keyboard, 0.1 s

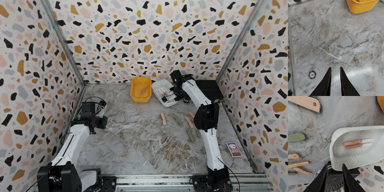R 233 772 640, 3 97 24, -45 -21 87, 36. L -239 735 431, 11 82 56, 97 3 -23, 22. Camera 871, 1 76 65, 100 -1 0

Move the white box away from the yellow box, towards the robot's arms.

-
